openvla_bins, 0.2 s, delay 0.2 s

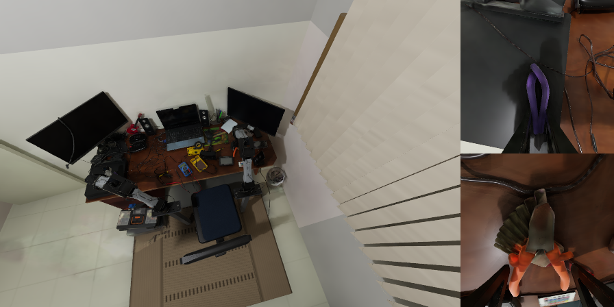R 77 -35 1433, 8 52 85, 100 -1 -9, 91. L -872 202 1241, -21 -2 98, 93 -32 20, 22. Camera 1239, -1 -51 -86

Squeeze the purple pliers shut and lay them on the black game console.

128 128 128 128 129 128 255 128 128 128 128 128 128 0
